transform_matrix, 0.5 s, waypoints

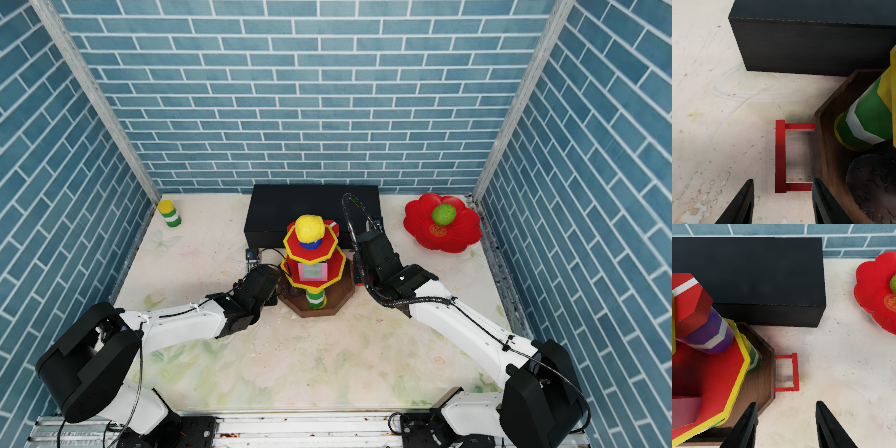R 341 -148 202, 75 6 -66, 6 -100 -3, 40. L 339 135 91, 76 4 -64, 7 -100 2, 40. Camera -120 -52 890, 64 -2 -77, -1 -100 1
right matrix: 0.656 0.057 0.753 0.341 0.017 -0.998 0.060 -0.148 0.755 -0.027 -0.655 0.202; gripper: 0.040
left matrix: 0.642 0.073 0.763 0.339 0.061 -0.997 0.045 0.135 0.764 0.018 -0.645 0.091; gripper: 0.040

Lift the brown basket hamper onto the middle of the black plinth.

right matrix: 0.650 0.072 0.757 0.361 0.034 -0.997 0.065 -0.161 0.760 -0.016 -0.650 0.089
left matrix: 0.641 0.073 0.764 0.340 0.062 -0.997 0.044 0.135 0.765 0.020 -0.643 0.091
